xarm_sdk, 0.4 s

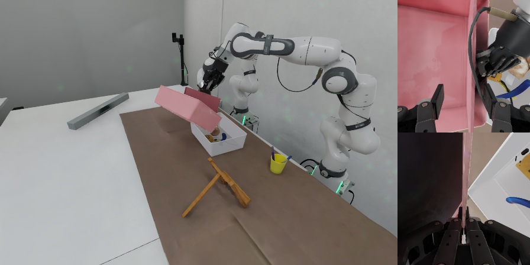R 499 -105 195, 36 79 -50, -62 -19 -76, 4. L 491 -106 353, 42 -18 -89, -89 -29 -36, 54. Camera 1005 826 727, -38 -76 -53, -90 44 0
right.set_servo_cartesian([498.6, -105.3, 195.1, -123.1, 24.6, -40.0])
right.set_gripper_position(35)
left.set_servo_cartesian([491.0, -106.1, 352.9, -158.0, -16.2, -78.4])
left.set_gripper_position(528)

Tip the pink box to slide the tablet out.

right.set_servo_cartesian([500.2, -106.3, 196.7, -123.1, 24.7, -40.0])
right.set_gripper_position(0)
left.set_servo_cartesian([486.7, -134.1, 354.4, -157.7, -16.8, -79.2])
left.set_gripper_position(531)
